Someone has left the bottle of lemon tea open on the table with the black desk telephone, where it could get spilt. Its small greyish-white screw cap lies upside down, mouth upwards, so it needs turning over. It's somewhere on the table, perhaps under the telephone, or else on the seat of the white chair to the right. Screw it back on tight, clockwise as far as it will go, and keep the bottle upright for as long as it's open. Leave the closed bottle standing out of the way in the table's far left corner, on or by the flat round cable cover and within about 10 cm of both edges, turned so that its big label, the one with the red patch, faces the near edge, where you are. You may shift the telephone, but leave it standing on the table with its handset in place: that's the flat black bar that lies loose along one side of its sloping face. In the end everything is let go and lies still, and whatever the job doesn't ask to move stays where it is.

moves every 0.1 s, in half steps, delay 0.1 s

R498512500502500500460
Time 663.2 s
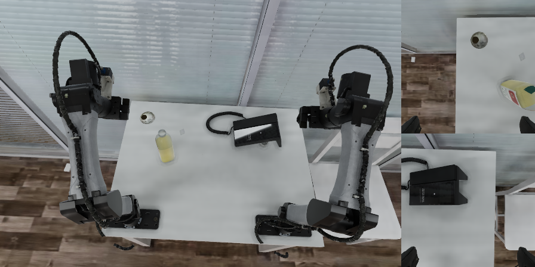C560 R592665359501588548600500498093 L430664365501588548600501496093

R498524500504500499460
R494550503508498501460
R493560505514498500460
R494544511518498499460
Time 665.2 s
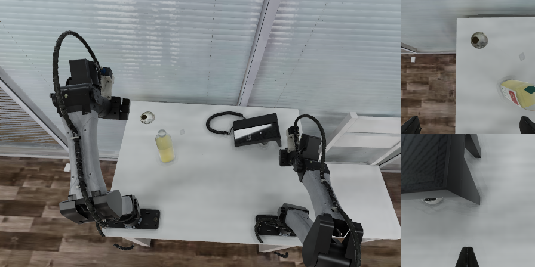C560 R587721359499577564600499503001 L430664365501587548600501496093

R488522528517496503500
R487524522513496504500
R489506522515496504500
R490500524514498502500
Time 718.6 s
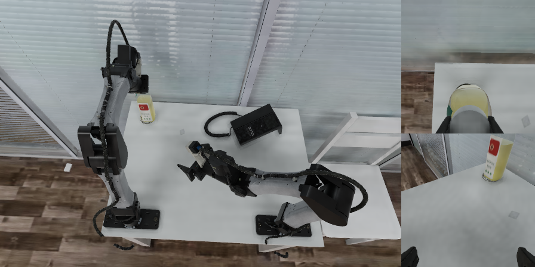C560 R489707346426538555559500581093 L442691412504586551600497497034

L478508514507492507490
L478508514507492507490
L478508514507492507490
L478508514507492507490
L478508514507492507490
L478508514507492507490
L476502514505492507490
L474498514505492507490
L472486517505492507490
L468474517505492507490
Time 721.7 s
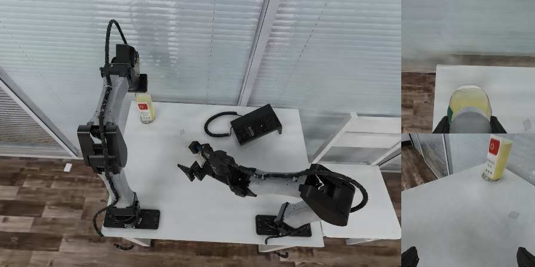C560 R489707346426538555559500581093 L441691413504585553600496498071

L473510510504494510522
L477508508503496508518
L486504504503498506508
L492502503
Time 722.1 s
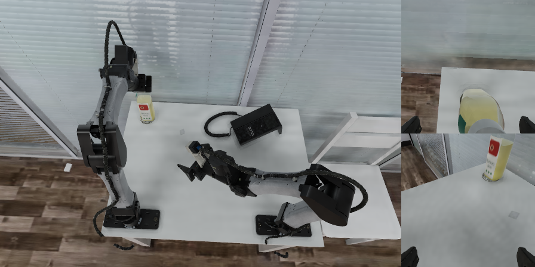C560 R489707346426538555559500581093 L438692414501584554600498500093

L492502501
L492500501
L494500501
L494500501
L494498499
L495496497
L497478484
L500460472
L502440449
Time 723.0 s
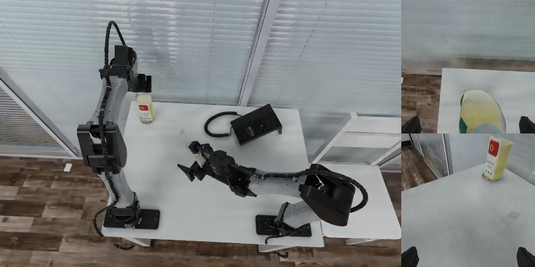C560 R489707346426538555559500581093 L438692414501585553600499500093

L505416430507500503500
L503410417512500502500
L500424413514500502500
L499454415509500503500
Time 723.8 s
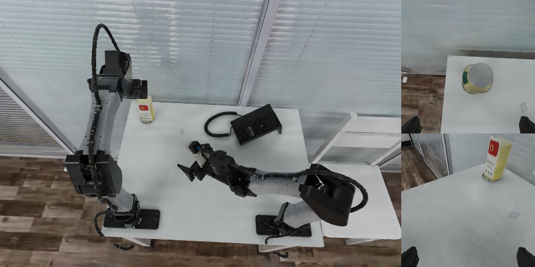C560 R489707346426538555559500581093 L438679396500581558600499500093

L499478466509502503500
L497478470509502503500
L496480474509502503500
L497482478507502503500
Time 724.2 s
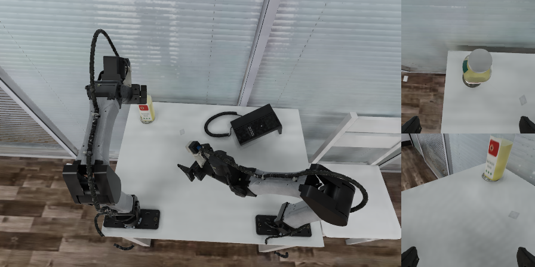C560 R489707346426538555559500581093 L438678392500580560600500500093

L497482478506500501500
L497482480508500501500
L497484482506500501500
L496486488
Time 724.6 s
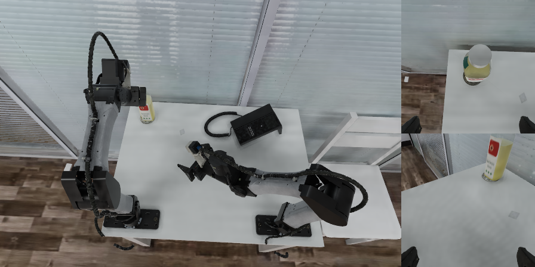C560 R489707346426538555559500581093 L438677389500579561600500500093

L497486494
L497488496
L499488496
L499488496
L499488496
L499488496
L499488496
L499488496
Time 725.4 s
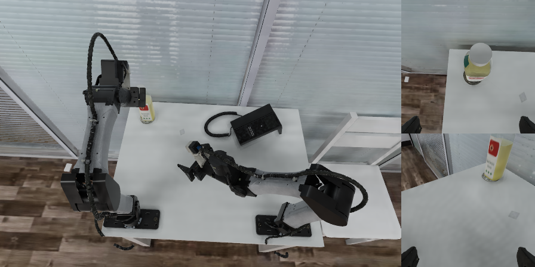C560 R489707346426538555559500581093 L438677389500579562600500500093

L499490496
L498496498
hold
hold
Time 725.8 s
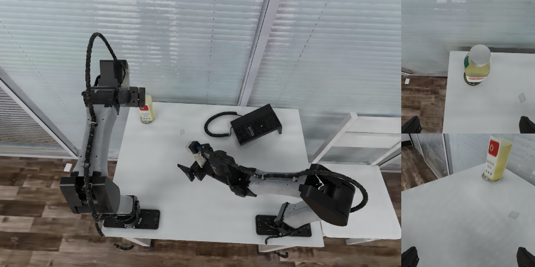C560 R489707346426538555559500581093 L438675389500578563600500500093

hold
hold
hold
hold
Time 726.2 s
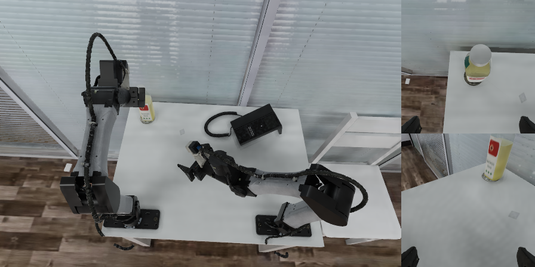C560 R489707346426538555559500581093 L437675389500578563600501500093

hold
hold
hold
hold
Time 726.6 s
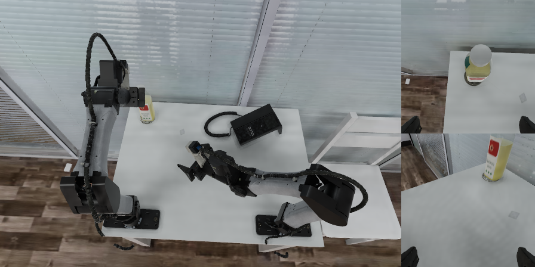C560 R489707346426538555559500581093 L437675389500578563600501500093

hold
hold
hold
hold
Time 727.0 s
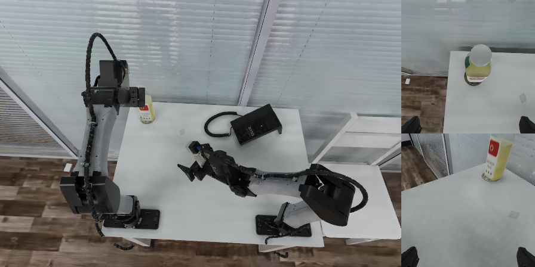C560 R489707346426538555559500581093 L437675389500578563600501500093

done
